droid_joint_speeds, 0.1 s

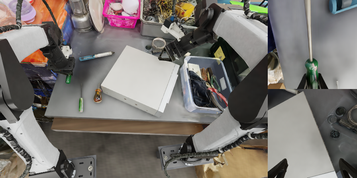R joints -8 103 87 -59 -28 -40, 397 -202 157, 29 44 -85, 61 -77 -19, 93. L joints 3 120 90 -56 0 8, 409 248 37, 6 1 -100, -10 -99 -1, 20. Camera 32 13 585, 43 -11 -89, -12 -99 6

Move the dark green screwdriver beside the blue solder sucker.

[-0.01, 0.03, 0.04, -0.07, -0.01, -0.01, 0.00, -0.01, -0.02, -0.01, 0.00, 0.00, -0.01, 1.00]
